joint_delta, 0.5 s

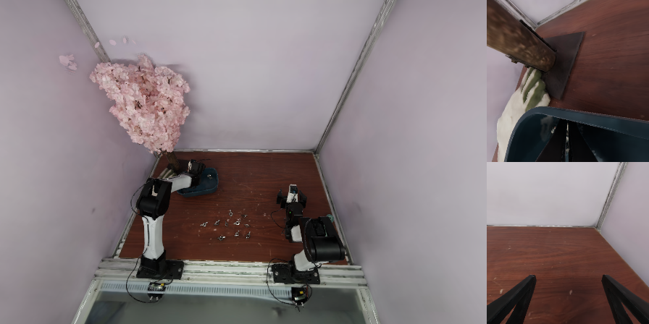R joints 3 89 11 68 10 -1, 363 -318 111, 97 -13 -22, -12 -99 7, 93. L joints -13 125 79 -12 -43 -6, 499 301 31, 52 56 -65, 23 -82 -52, 4. Camera -101 -86 930, 63 3 -77, 3 -100 -1

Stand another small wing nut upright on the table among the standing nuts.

R500500500500500500499 L493482538432498489496
